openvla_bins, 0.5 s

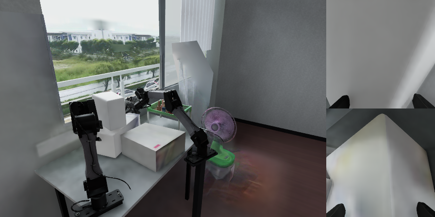R -271 47 1426, -79 62 0, 29 38 88, 84. L -382 154 1154, 22 41 88, -1 -90 43, 76. Camera 705, 0 -93 -36

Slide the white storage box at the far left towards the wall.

149 120 122 130 144 133 234 134 118 145 135 146 134 208
